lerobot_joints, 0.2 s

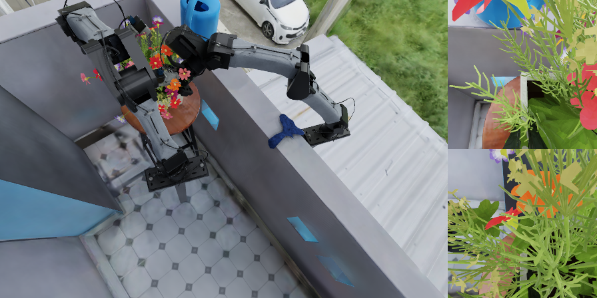R joints 63 147 144 -44 -28 -36, 217 300 148, -15 75 -64, 95 30 13, 8. L joints 21 116 95 -81 51 96, 372 312 149, 15 -77 -62, -95 -29 12, 8. Camera -194 317 777, 28 -23 -93, -31 -94 14
{"right_j1.pos": 63.4, "right_j2.pos": 146.9, "right_j3.pos": 144.3, "right_j4.pos": -44.0, "right_j5.pos": -28.0, "right_j6.pos": -36.3, "right_grip.pos": 8, "left_j1.pos": 20.9, "left_j2.pos": 115.8, "left_j3.pos": 95.2, "left_j4.pos": -81.4, "left_j5.pos": 50.6, "left_j6.pos": 96.4, "left_grip.pos": 8}

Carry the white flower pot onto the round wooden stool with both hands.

{"right_j1.pos": 63.1, "right_j2.pos": 146.6, "right_j3.pos": 144.0, "right_j4.pos": -42.5, "right_j5.pos": -30.5, "right_j6.pos": -34.0, "right_grip.pos": 0, "left_j1.pos": 20.9, "left_j2.pos": 115.3, "left_j3.pos": 95.4, "left_j4.pos": -82.9, "left_j5.pos": 53.4, "left_j6.pos": 96.4, "left_grip.pos": 0}
